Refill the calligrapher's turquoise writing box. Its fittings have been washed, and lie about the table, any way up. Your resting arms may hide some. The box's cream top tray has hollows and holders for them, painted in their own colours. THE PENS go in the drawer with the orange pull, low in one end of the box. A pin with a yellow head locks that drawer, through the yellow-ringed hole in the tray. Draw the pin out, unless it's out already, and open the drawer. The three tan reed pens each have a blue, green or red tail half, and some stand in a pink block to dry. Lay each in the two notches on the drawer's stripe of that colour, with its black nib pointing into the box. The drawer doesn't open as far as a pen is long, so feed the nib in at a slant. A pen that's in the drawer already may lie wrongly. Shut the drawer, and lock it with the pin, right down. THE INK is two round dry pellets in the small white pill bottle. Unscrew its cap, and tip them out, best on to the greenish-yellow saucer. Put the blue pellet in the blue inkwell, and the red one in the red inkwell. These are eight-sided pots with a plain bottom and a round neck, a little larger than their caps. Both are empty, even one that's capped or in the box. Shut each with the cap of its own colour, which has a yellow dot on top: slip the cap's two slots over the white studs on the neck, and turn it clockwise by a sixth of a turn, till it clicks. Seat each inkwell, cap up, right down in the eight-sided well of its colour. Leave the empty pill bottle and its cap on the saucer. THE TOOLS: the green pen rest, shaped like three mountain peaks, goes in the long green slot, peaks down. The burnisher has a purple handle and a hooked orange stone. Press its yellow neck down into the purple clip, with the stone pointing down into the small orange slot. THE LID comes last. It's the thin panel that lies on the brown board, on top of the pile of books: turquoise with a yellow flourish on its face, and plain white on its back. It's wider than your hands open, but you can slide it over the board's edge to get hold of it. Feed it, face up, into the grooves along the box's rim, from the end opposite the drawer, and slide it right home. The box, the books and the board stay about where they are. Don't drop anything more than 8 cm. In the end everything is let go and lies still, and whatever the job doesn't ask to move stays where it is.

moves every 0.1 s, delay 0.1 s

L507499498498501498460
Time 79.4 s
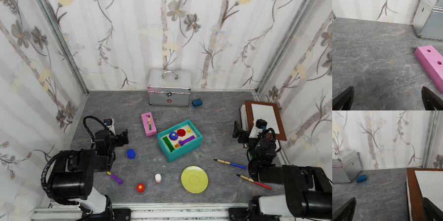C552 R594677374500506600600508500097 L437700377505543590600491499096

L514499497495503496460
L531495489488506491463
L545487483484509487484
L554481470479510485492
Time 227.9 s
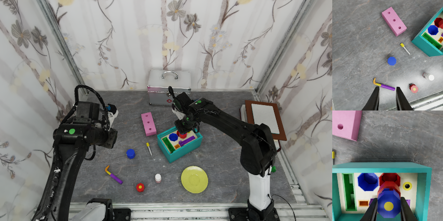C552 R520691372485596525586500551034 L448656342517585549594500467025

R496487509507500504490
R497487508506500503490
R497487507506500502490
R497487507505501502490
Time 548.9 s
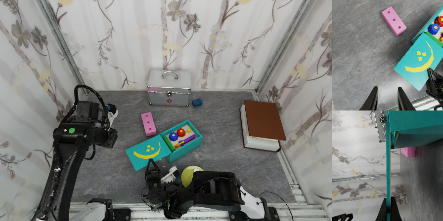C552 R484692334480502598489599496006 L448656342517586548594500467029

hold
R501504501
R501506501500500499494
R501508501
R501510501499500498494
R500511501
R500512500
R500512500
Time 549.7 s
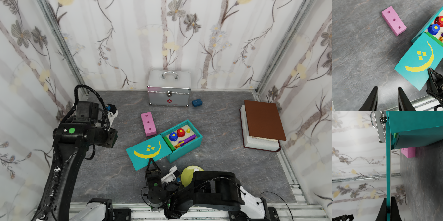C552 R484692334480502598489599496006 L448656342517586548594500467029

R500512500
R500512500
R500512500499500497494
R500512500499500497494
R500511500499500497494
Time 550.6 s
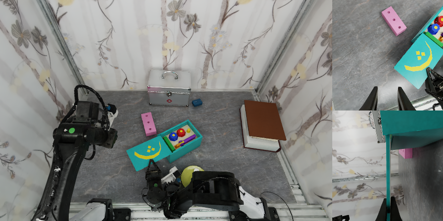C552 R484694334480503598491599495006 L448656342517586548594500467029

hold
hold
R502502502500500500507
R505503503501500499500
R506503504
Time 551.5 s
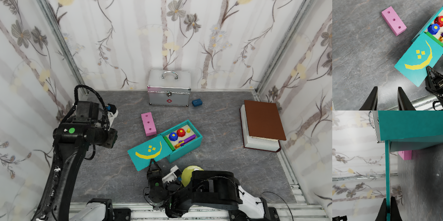C552 R485695335479503598493600496006 L448656342517586548594500467029

R510500506
R512501507501502499500
R513502509502502498500
R515502510502502498500
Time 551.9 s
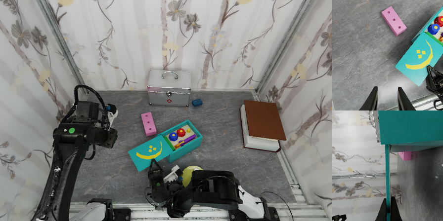C552 R487696336479502598495600497007 L448656342517586548594500467029

R514502508502502498500
R510501505
R509501504
R509501504501501499500
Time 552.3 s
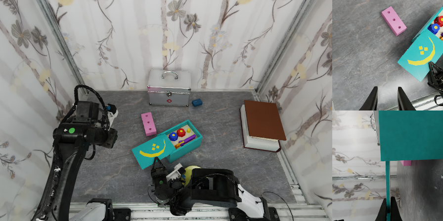C552 R490696338479501598497600498007 L448656342517586548594500467029

R508501503
R508500504
R508499504502501499500
R507499503
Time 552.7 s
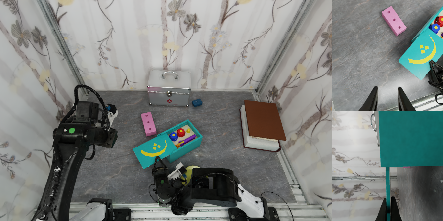C552 R491697339480501598498600499007 L448656342517586548594500467029

R506499502
R504499501
R503499500
R503499500
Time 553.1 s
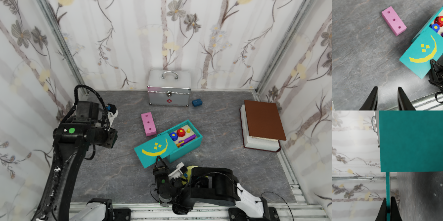C552 R492697339480500598498600499007 L448656342517586548594500467029

R503499501
R503499501
R502499500
hold
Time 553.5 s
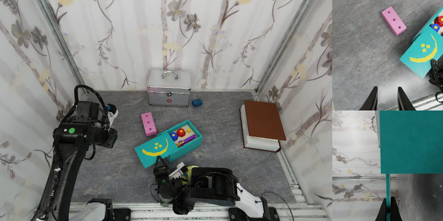C552 R492697339480500598499600500007 L448656342517586548594500467029

hold
hold
R500499500500500500519
R500499500500500500519
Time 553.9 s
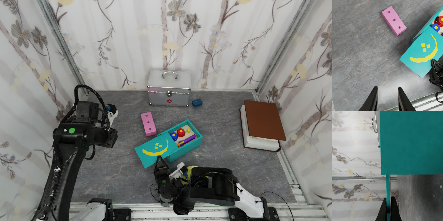C552 R492697339480500598498600500018 L448656342517586548594500467029

R499499500500500500512
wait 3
R500500497
R500500494
R502500486
R504500480
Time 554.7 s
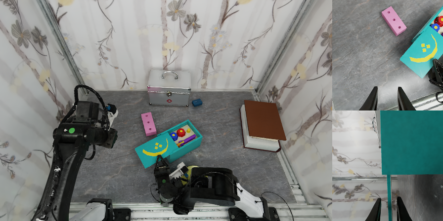C552 R493697338481500598499600500024 L448656342517586548594500467029

R505500473
R505497471
R505496478
R505495484
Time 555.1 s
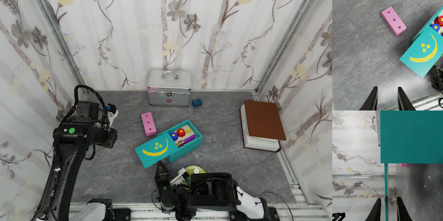C552 R494698331479500598501600500024 L448656342517586548594500467029

R504494492
R503495495
R502495496
R501495496
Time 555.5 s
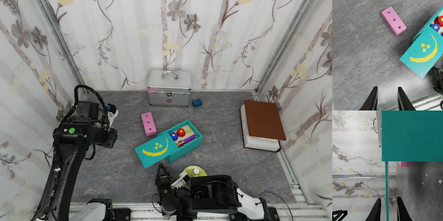C552 R495698330481500598500600500024 L448656342517586548594500467029

R501495496
R500495496
R500495497
R499495498
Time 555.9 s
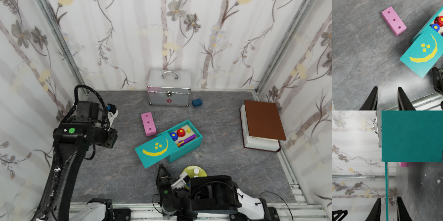C552 R495698329481500598500600500024 L448656342517586548594500467029

R500495500
R500496500
R500498500
hold
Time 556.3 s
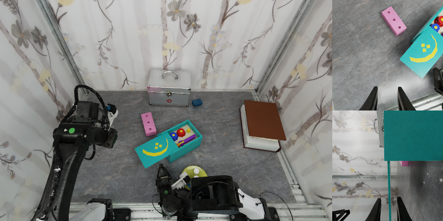C552 R495696329481500598498600500024 L448656342517586548594500467029

hold
hold
R500498498 L504508500498505502471
R500496496 L508516500496509504471
R502488493500500498500 L518539498490522509488
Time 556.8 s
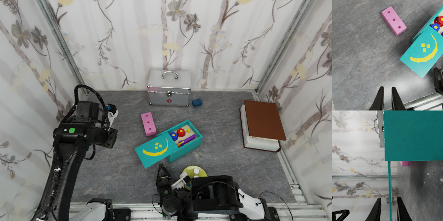C552 R495696328481500598498600500024 L448657342517586548594500466000

R503481491500500496500 L526560495485534514500
R509471501501502485535 L530574488481543516500
R514465512502504475535 L530576483482547517500
R527461532501507459520 L523566482487541513500
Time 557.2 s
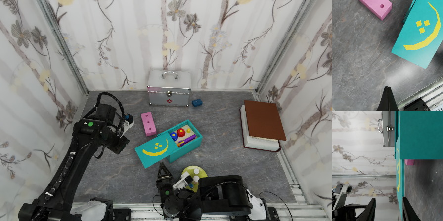C552 R497686326481500598503600501058 L457677339518596522575501434000

R536462547501509448500 L517559483490535510500
R551468553498509438500 L508542489495523506500
R557477550494506432500 L505530493498515504500
R564488541489503428500 L503516497500509502500
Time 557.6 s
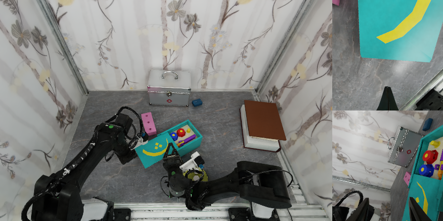C552 R512667342496504600544590499059 L461692335515599508554499416000

R569494535485501428500 L502509497500506501500
R569504532479497430500 L501506496499504501500
R566511532473493432500 L500507494498503501500
R561518532465486438500 L500507493497502501500
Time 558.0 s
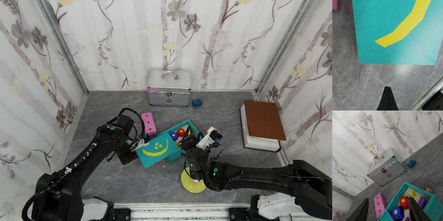C552 R536660355507516598586549486059 L461693336515598510552501414000

R556518531459480444500 L500507492497502501500
R558515517453473454500 L500506493497502501500
R561515501449468462500 L500504495
R559511472449463474500 L500502497
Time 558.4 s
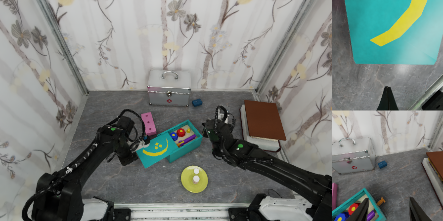C552 R562659366511552585599495490059 L461694335514599508550500413000

R554507450449460485500 L500501497
R536503434456461496500 L500500498
R519499429463464504500
R501502439473470507500
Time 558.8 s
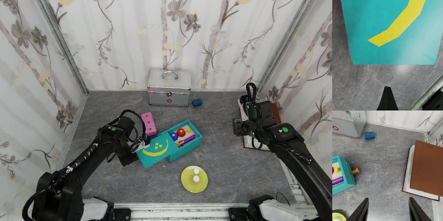C552 R580655355499577564598488516059 L462695335514599508550500413000

R492502451480476509500
R489503469487484507500
R490500483492490506500
R491498493496494505500
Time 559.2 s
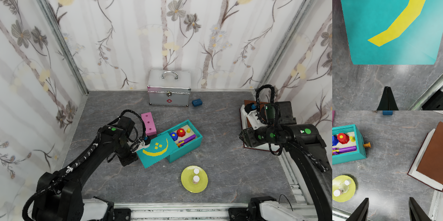C552 R579657343485586549594496535059 L462695335514599508550500413000

R494496498498497504500
R496495500499499503500
R497494501499500503500
R498496502
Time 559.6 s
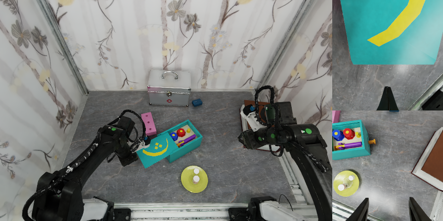C552 R578656342482586548593498537059 L462695335514599508550499413000

R499499501
hold
hold
hold
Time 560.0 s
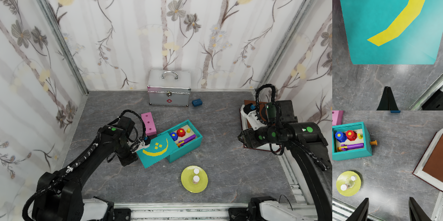C552 R578656342481586547593500538059 L461695335514599507550499413000

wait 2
L504504502
L507508504
L510512505
L510513505
L511509508
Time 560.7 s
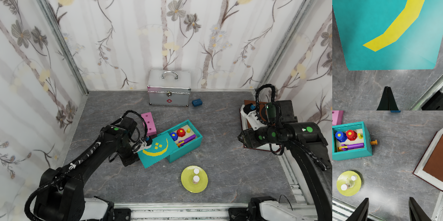C552 R578656342481586547593500537059 L464697335514599506548498413000

L512504510
L513502512
L514498514503498499500
L519497518504498499500
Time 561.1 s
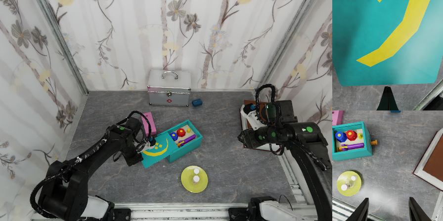C552 R578656342481586547593500537059 L468699337514599504548497413000

L524497520504498499500
L529497522503498499500
L537497527505499496500
L544496532507499493500
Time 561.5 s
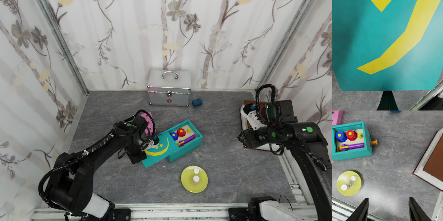C552 R578656342481586547593500537059 L470699338506600499549497413000

L549496536509499490500
L543496532509499489500
L543496533510499488500
L541496531509500489500
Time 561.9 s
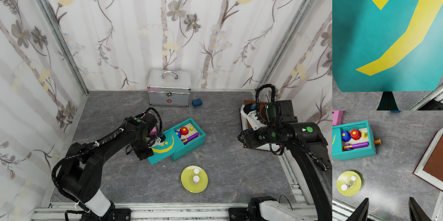C552 R578656342481586547593500537059 L476699341504600499550497413000

L541496531509500489500
L532496524507500491500
L521497515504498494500
L516498511502498496500
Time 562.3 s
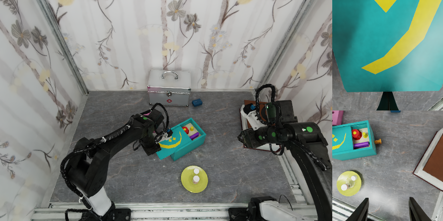C552 R578656342481586547593500537059 L485699348511599505549499413000

L515498510502499497500
L515498510502499497500
L515498509502499497500
L515498509502499497500
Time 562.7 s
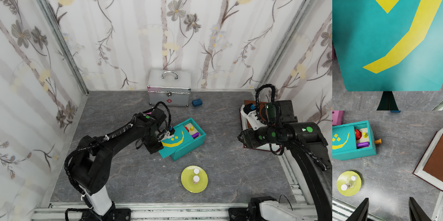C552 R578656342481586547593500537059 L487699350512599506549499413000

L512499507501499498500
L509499506
L507499505
L505499504
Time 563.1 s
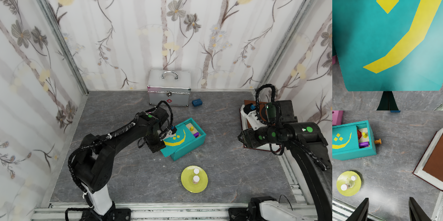C552 R578656342481586547593500537059 L489699351512599506549499413000

L505499503
L505499503
L504499502
L503499502
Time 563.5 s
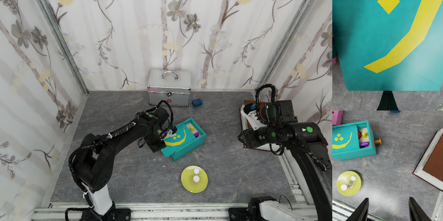C552 R578656342481586547593500537059 L490698351513599506550499413000

L502500502
hold
hold
hold
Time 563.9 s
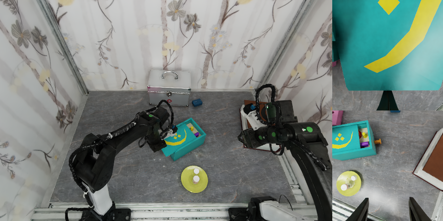C552 R578656342481586547593500537059 L490698352513599507550499413000

hold
hold
R498500505498502502491
R496500509496505503491
R491503521490512508494
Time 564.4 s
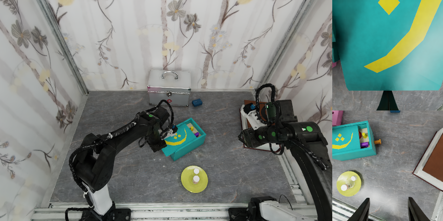C552 R578655344481587546593501536051 L491698352514599507550499413000

R487507530485518512500
R480517543477527516500
R473526550471534518500
R466538553467541518500
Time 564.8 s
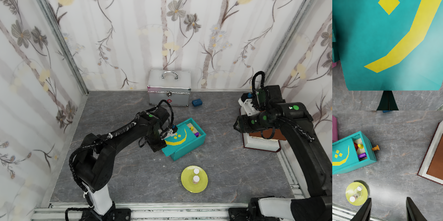C552 R574658360481592535598516512051 L491698352514599507550499413000

R462547551465545517500
R461558543465547514500
R462564537464548511500
R464570527465548507500
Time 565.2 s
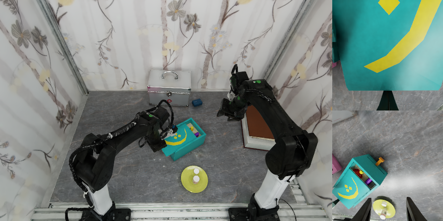C552 R563676381478597513590525464051 L491698352514599507550499413000

R464573521465547504500
R469567509469541501500
R474559501472535499500
R482541492478526498500
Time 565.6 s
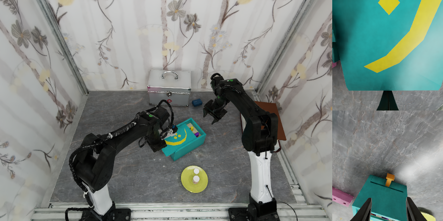C552 R554699391478597496566512426051 L491698352514599507550499413000

R487527489483519498500
R492514486488512498500
R494507485490506499500
R496506485491503499500
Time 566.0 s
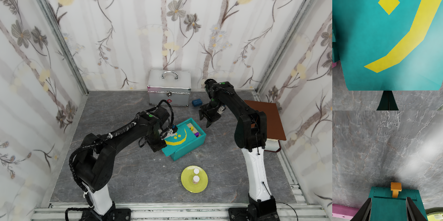C552 R552704392477597492553505416051 L491698352514599507550499413000

R496506485492501499500
R497508484492500499500
R497509483491499499500
R497509485492499499500
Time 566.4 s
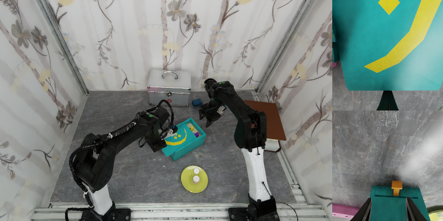C552 R551704392477597491552504415051 L491698352514599507550499413000

R498508488494499499500
R500503493497500500500
R501499497
R501499499
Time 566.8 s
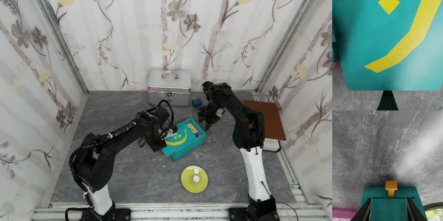C552 R551707388478596484553498415051 L491698352514599507550499413000

R501497501
R501497501
R501497501
R501497501
R501496502
